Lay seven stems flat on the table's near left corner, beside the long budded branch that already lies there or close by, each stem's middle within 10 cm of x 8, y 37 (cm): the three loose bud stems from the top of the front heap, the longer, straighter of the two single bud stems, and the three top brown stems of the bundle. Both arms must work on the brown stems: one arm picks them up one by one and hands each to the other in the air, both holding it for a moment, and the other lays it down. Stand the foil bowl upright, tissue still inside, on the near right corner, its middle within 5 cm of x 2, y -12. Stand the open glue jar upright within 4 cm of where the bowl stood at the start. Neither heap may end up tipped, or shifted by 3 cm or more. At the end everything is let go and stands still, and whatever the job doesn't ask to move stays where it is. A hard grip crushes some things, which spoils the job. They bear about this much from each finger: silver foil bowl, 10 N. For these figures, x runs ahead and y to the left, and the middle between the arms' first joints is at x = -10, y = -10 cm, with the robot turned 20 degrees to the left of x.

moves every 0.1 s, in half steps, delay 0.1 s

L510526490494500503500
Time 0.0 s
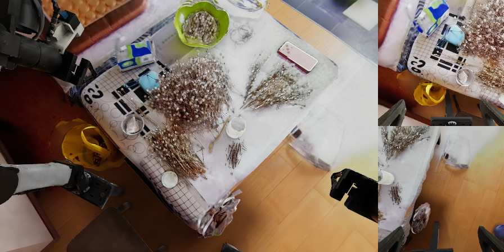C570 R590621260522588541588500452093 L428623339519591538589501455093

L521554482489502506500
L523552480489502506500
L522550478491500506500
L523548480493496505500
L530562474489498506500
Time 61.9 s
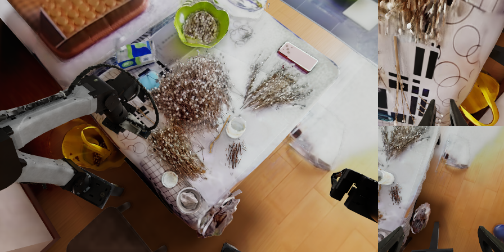C570 R590621260523588541588500452093 L449681316502600500439501421019

L556490439505534495500
L556490439505534495500
L557488443505532495500
L561490442507532495500
L563490442507532493500
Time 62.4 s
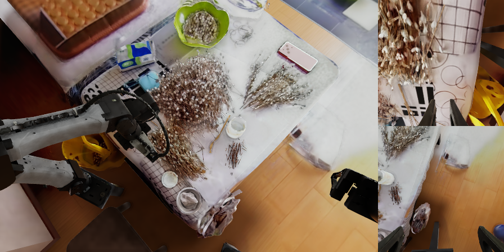C570 R590621260523588541588500452093 L460681303502600500422502438019

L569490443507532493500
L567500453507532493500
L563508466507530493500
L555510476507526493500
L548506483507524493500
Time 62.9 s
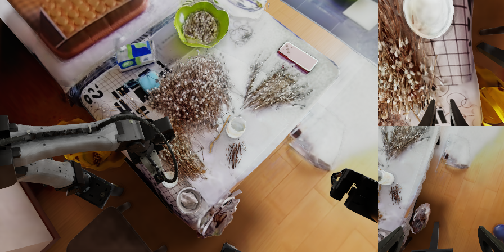C570 R590621260523588541588500452093 L469684292503600500411503455019

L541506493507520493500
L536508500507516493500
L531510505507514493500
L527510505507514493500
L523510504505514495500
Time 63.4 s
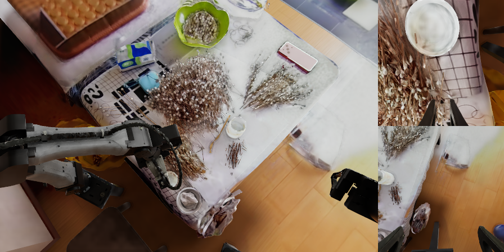C570 R590621260523588541588500452093 L474687291505600500408505462019

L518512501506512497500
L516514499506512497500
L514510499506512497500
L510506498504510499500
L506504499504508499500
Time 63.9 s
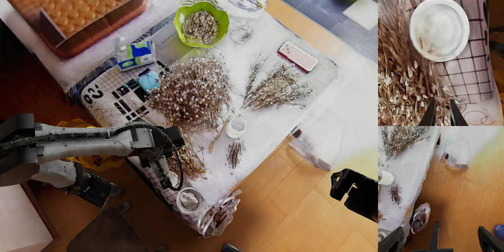C570 R590621260523588541588500452093 L476689291506600501407506465019

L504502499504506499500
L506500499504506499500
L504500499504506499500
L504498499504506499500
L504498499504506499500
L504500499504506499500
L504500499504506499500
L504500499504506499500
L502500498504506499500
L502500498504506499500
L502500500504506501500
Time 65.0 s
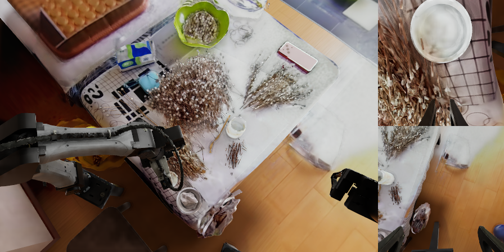C570 R590621260523588541588500452093 L476690291507600501406507466019

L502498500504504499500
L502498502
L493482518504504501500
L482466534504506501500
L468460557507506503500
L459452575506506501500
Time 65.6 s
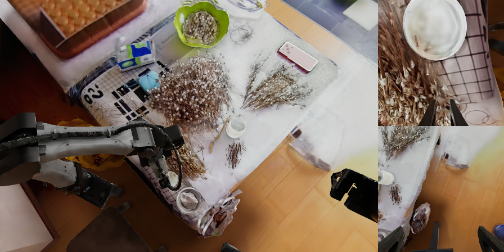C570 R590621260523588541588500452093 L473689294505600501406504467019

L465456565508506499500
L466472557506510501500
L470486550506510501500
L474492547506510501500
L475496543506508501500
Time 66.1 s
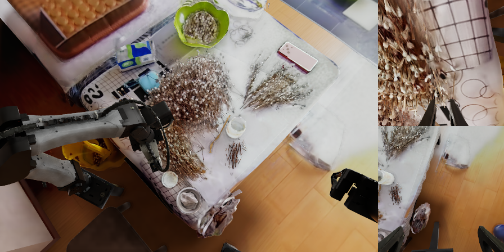C570 R590621260523588541588500452093 L467686305504600502406505467019

L485496527504508499500
L489504520504508499500
L491510516504506499500
L490514514
L493514516
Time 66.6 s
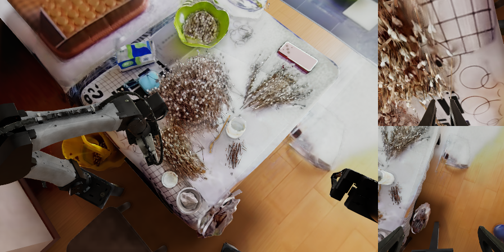C570 R590621260523588541588500452093 L464688309504600503405505469019

L495514515
L495514515
L494516513
L496510511
L497506509
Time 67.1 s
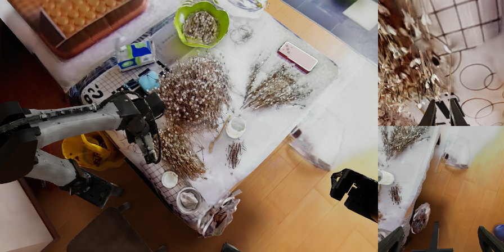C570 R590621260523588541588500452093 L463690311505600503405505469019

L499502506
L497500505
L497502505
L497502505
L496502503
L496500503
L494500503
L496500503
L496500503
L496500503
L496500503
L496500503
L494500503
L496500503
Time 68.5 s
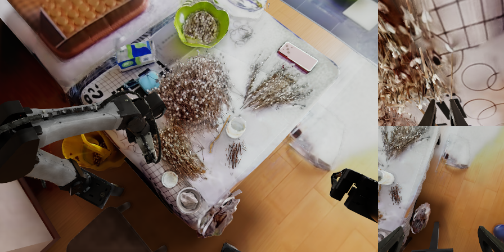C570 R590621260523588541588500452093 L464690312505600503405506470019

L496500503
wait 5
L494504499498496502500
L489508496497490505500
L489510496497488505500
L489514494497490505500
L491516494495492507500
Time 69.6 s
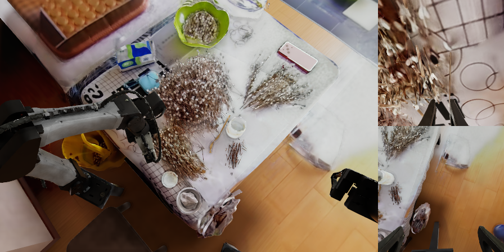C570 R590621260523588541588500452093 L462692312503600503405504468019

L491516494495494507500
L493516493495496507500
L493514495495496505500
L493514493495496505500
L493516493495496507500
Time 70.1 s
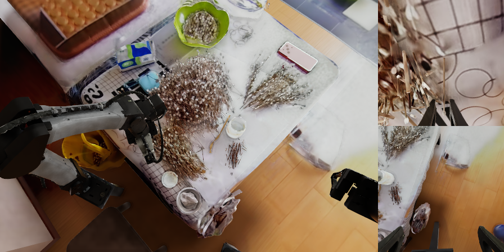C570 R590621260523588541588500452093 L461695311499600500406499467019

L493516493495496507500
L492518491495498507500
L500500500500500500500
hold
L500498500
L500496500
L500494498
L500494498
L500492498
L500490498
L500490498
L500490498500500500495
L500490498500500500495
L500490498500500500494
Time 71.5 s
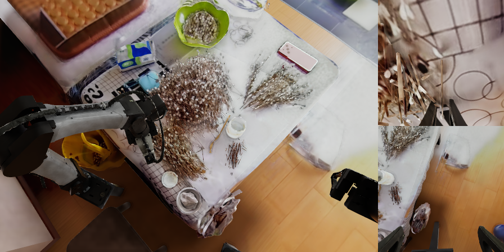C570 R590621260523588541588500452093 L461695311498600499406498467017

L500490500500500500495
L500490500500500500495
L502490500500500500495
L504490501502500498495
L504490501
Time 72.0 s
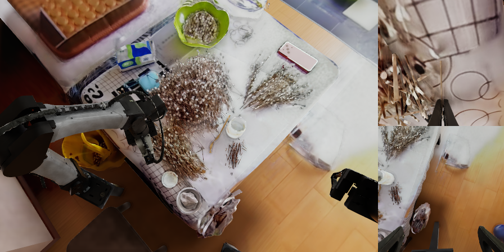C570 R590621260523588541588500452093 L460695310497600499406497467002

L505490503
L505490503
L505490503
L505464503502494498500
L505436503502488498500
L498418511502474498500
L486416513502460498500
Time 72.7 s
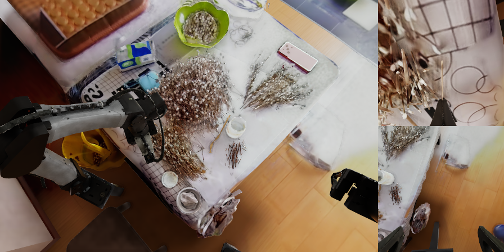C570 R590621260523588541588500452093 L461689312499600500407499463002

L463434519498450502500
L449450523496446503500
L437466536496446503500
L432476543498448502500
L453482533500464500500
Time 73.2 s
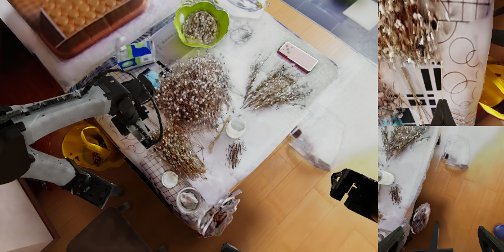C570 R590621260523588541588500452093 L451681319498600498424497435001

L456486536502466500500
L453486543504464497500
L462486537504468497500
L457486544504466497500
L454486547504464497500
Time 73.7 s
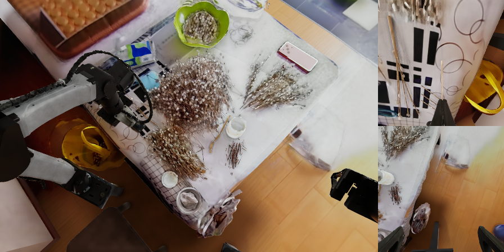C570 R590621260523588541588500452093 L441680326497600498439497421001

L462490539502470498500
L455494543502466498500
L453498545500464500500
L462500537498470500500
L457500544500466500500
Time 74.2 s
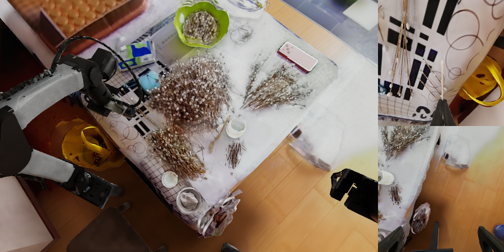C570 R590621260523588541588500452093 L430679335499600499460499408001

L454500547500464498500
L460500540500470498500
L455508543500464498500
L459514542498464498500
L470512536500470498500
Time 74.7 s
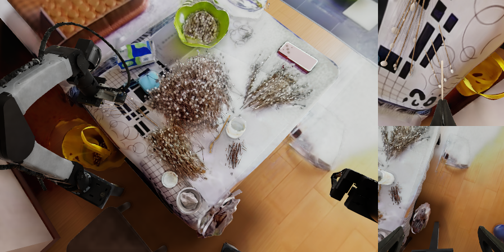C570 R590621260523588541588500452093 L420680342498600498480498402001

L476522535502466500500
L485528529504466499500
L489532528504468499500
L492536524504474499500
L497534517504484499500
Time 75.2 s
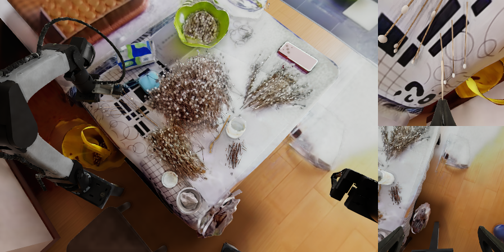C570 R590621260523588541588500452093 L416684347499600498499498400001

L500534510502490500500
L501532508502492498500
L499530508502492498500
L501530506502494498500
L501530506500494498500
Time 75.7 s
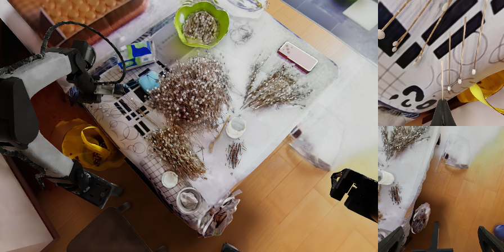C570 R590621260523588541588500452093 L415688347499600498502498400001

L503528506
L503520506
L503516504
L502512502
L502512502
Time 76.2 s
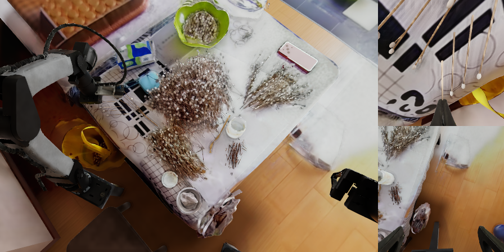C570 R590621260523588541588500452093 L415690348499600498503498400001

L502512500
L504512499
L504512499
L504510501
L502510502
L504510501
L504510501
L504510501
L502510502
L504510501
L504510501
L502508500
L504508499
L504508499
L504508499
L502508500
L504508499
L502506500
L502506500
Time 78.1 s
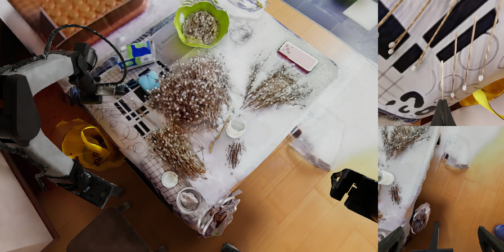C570 R590621260523588541588500452093 L415691348499600498504498400001

L502506500
L502506500
L504506499500498498540
L504506499500498500540
L504504499500498498540
L502504500500500498540
L502504500500500498538
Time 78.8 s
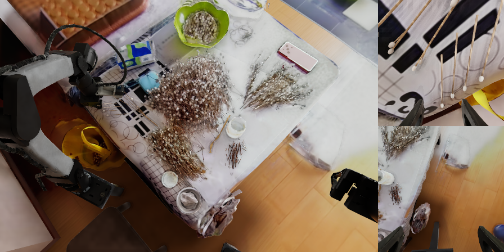C570 R590621260523588541588500452093 L415691348499600498504498400058

L504504499500500500519
L504504499
L502504500
L502504500
L502504500
L504468499500500498500
L504432499501498496500
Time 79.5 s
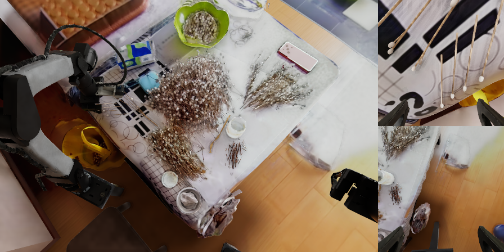C570 R590621260523588541588500452093 L415691348499600498504498400086

L504386501501498492500
L507350503504498487500
L530342488503498483500
L557354467498498480500
L583406451493498481500
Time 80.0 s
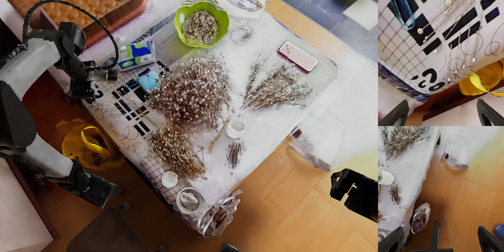C570 R590621260523588541588500452093 L417668352504600503507503400086

L598446448491498483500
L603472449493498485500
L575478466498494488500
L572480473500492488500
L576482472502492487500
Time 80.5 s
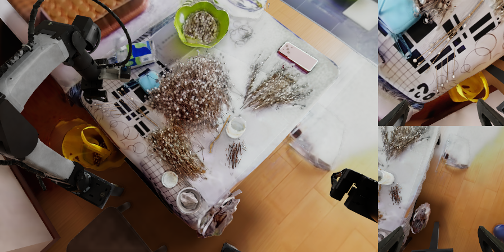C570 R590621260523588541588500452093 L433663345510599499506499400086

L592484469502494487500
L577484476504496487500
L576484482506494487500
L580484484506492487500
L592484481507494484500
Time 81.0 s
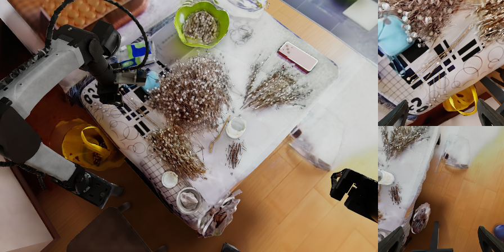C570 R590621260523588541588500452093 L447663340514599498507497400086

L580484484506496487500
L579486488505494485500
L583486489505492485500
L599486486505494485500
L588486492505496485500
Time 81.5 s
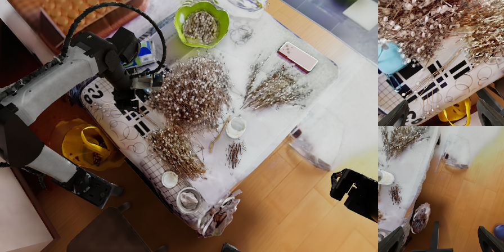C570 R590621260523588541588500452093 L461662335518598499508498400086

L587488497503494485500
L589490496503494485500
L602488492505494485500
L590488490505496485500
L588486492505496485500
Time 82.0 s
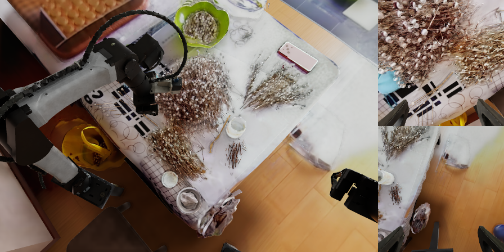C570 R590621260523588541588500452093 L474663332521598500508498400086

L590486494503494485500
L604486491505494485500
L590488490503496485500
L588488490503496485500
L590488492505494485500
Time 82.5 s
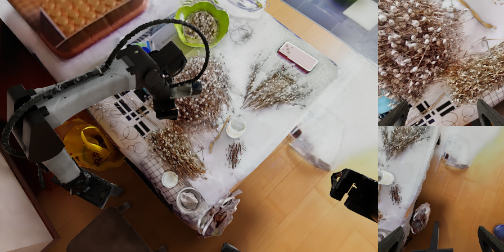C570 R590621260523588541588500452093 L490663328526597501510498400086

L604486491505496485500
L589488488506498487500
L590488490506496487500
L588488492506494487500
L604488489507494484500
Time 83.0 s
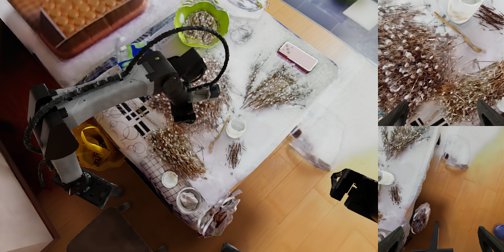C570 R590621260523588541588500452093 L504663325530595501511498401086

L588488490506496487500
L585490489506496487500
L588488492506496487500
L602488490507496484500
L585490487506498487500
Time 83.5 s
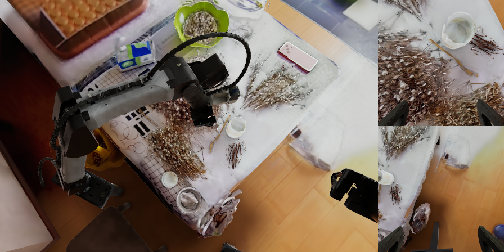C570 R590621260523588541588500452093 L520663322536593503512498401086

L583494485506496489500
L583492489506496489500
L586494491506496489500
L574498485504496491500
L549500487
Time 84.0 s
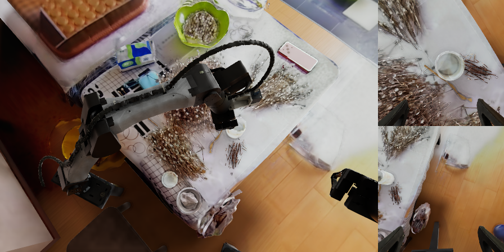C570 R590621260523588541588500452093 L535663319541591505513499401086

L537506493
L532510496
L530514499503498495500
L530514495503500495500
L531510494505500493500
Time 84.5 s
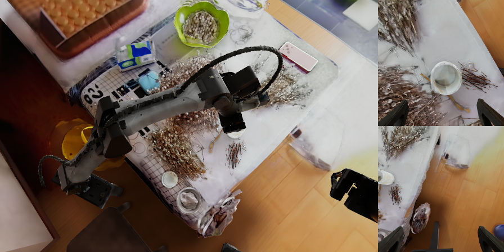C570 R590621260523588541588500452093 L539666319540591505514499401086

L534510496504500491500
L538510497504500491500
L536512500504500491500
L534510498504500491500
L530500499504500491500
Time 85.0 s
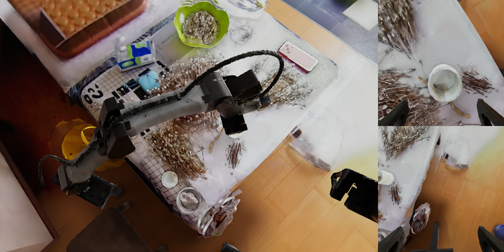C570 R590621260523588541588500452093 L541669319541591505515498401086

L528492497506500491500
L526494495504502491500
L526494497504502491500
L524494498505502493500
L522494498505502493500
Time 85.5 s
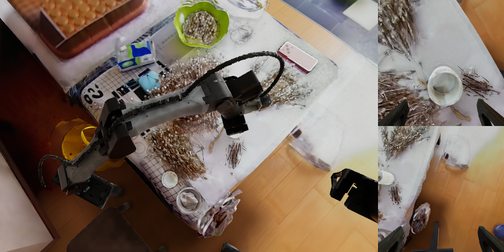C570 R590621260523588541588500452093 L542669319542591505515499401086

L524494496505502493500
L522494496505502493500
L522494496505502493500
L522494496505502493500
L522494496505502493500
L522494496505502493500
L520494496505500493500
L516494499503500495500
L509494504
L505496507
L501498506
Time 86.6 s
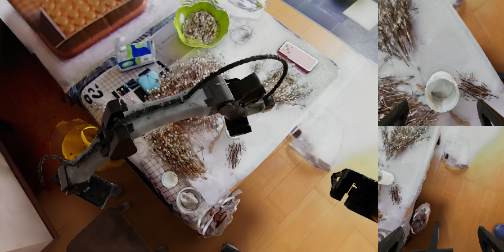C570 R590621260523588541588500452093 L544668318544590506514500401086

L501500506
L499498504
L499500504
L499498504
L499498504
L499500504
L499500504
L499500504
L501518504
L505536505
L503536504
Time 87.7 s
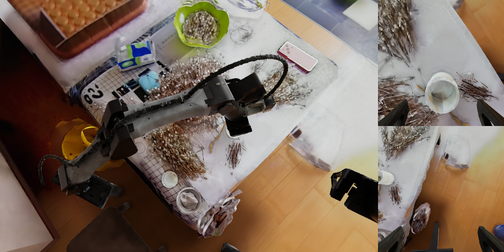C570 R590621260523588541588500452093 L545670318544590506514500401086

L501536504
L503534504
L501536504
L503520504
L505510503
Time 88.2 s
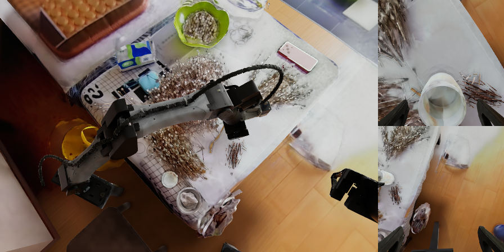C570 R590621260523588541588500452093 L544678318543590505514500401086

L503510504
L498516502
L498516502
L501510504
L501512504
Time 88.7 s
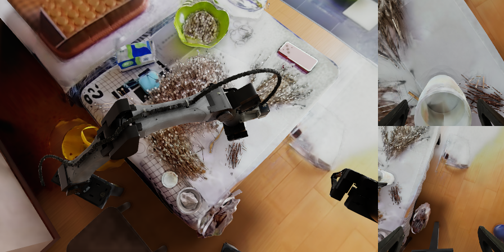C570 R590621260523588541588500452093 L545681318544590506514500401086

L498508502
L498504502
hold
hold
L496502501
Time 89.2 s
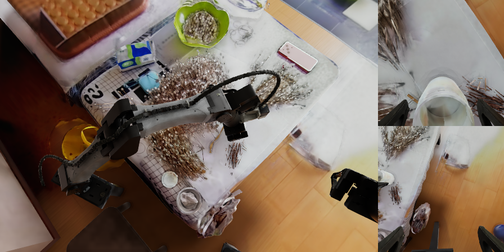C570 R590621260523588541588500452093 L545682318544590506514500401086

L496500501
L496500501
L496498501
L496498501
L496498501
L496496501
L496496501
L496496501
L496496501
L496496501
L496496501
L498496500
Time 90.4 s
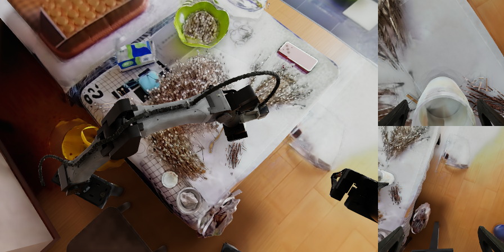C570 R590621260523588541588500452093 L545683318543590506514500401086

L498492502
L500490502
L500490502
L500490502
L500490502
L500490502
L500490502
L500490502
R487516508498500502460 L500490502502500498469
R473530517494500503460 L500490502502500498469
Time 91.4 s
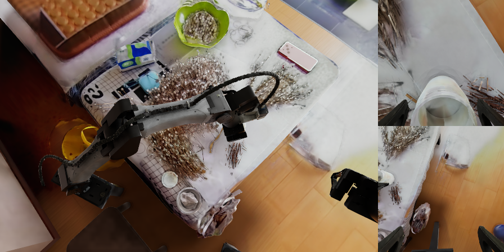C570 R590621260522588541588500452075 L545684318543590506514500401073

R460548526493500505460 L500460502502498498483
R454552529492500503460 L500430502502498498494
R469536522496504501468 L500424502502498498494
R473532521498506498488 L486410502501490496494
R474532523498508498500 L460418501500482500504
